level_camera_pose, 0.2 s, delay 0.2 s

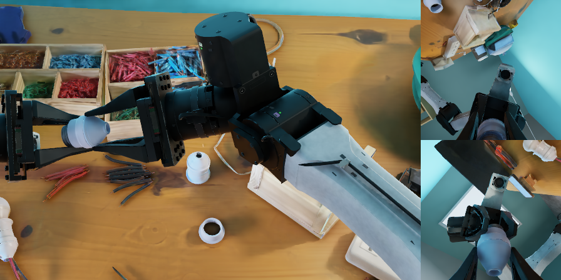R -112 500 338, -96 28 -3, 21 67 -71, 38. L -137 526 347, 92 28 26, -10 -47 88, 31. Camera 792, 3 84 55, 100 -4 0
R472625335404528497521567429038 L466631337592528526490453588031

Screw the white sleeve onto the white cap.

R473627336404529498521567429027 L466632337592529526489454588062
